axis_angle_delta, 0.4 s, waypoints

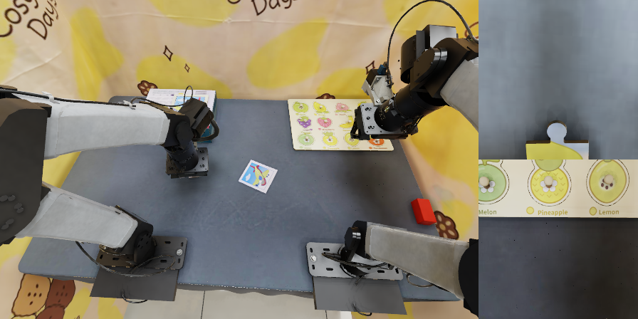R 252 -267 158, 33 2 -94, 6 -100 0, 46. L 210 153 18, 15 2 -99, 13 -99 -1, 45. Camera -88 3 558, 54 4 -84, 5 -100 -1

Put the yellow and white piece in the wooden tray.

right position: 0.0 0.0 0.0; gripper: 4.6
left position: -0.2 0.1 -0.5; rotation: 0.24 0.91 0.34 1.5; gripper: 4.5
